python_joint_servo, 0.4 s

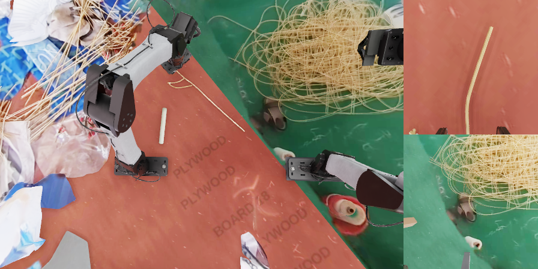R joints -13 76 98 -84 -7 -12, 272 -352 318, 49 1 -87, 1 -100 0, 92. L joints -25 114 82 -51 -19 -66, 379 193 52, 23 26 -94, 67 -74 -4, 35. Camera -5 -6 844, 15 11 -98, 2 -99 -11
right.servo_j([-0.227, 1.322, 1.715, -1.461, -0.125, -0.211])
right.gripper.move(0.092)
left.servo_j([-0.442, 1.998, 1.430, -0.898, -0.336, -1.154])
left.gripper.move(0.035)

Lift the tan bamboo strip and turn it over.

left.servo_j([-0.448, 2.004, 1.448, -0.890, -0.351, -1.168])
left.gripper.move(0.034)
